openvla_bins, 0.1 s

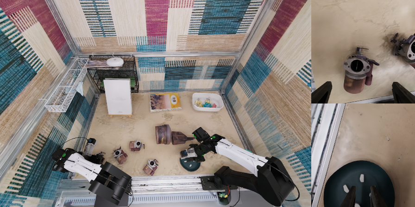R 201 338 805, -47 65 60, -24 -75 62, 21. L -358 321 770, 9 25 96, 99 11 -12, 89. Camera 895, -1 -63 -78

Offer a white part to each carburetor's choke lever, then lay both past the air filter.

128 131 131 128 128 127 73 126 135 137 128 134 135 255
